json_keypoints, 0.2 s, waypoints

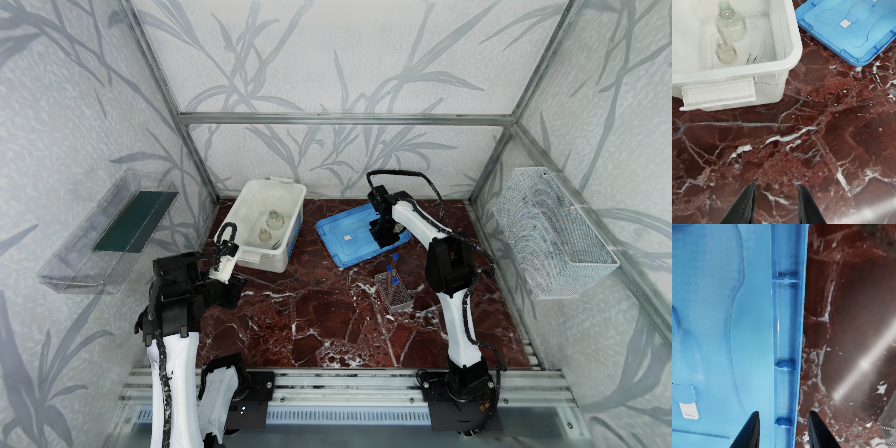R 444 -125 77, 12 4 -99, -89 -44 -13, 29. L 196 283 252, 67 -24 -70, -34 -94 -1, 26. Camera -144 33 884, 64 0 -77, 0 -100 0
{"right": {"points": [429.7, -130.1, 196.5, 466.0, -114.3, 80.6, 422.1, -136.1, 74.4]}, "left": {"points": [115.7, 311.7, 336.2, 188.0, 261.6, 251.3, 203.9, 305.2, 251.9]}}

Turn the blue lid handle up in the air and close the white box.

{"right": {"points": [426.0, -133.2, 191.7, 459.5, -115.8, 75.0, 414.4, -137.6, 69.7]}, "left": {"points": [116.2, 311.6, 336.6, 187.8, 261.3, 251.3, 203.6, 304.9, 251.4]}}
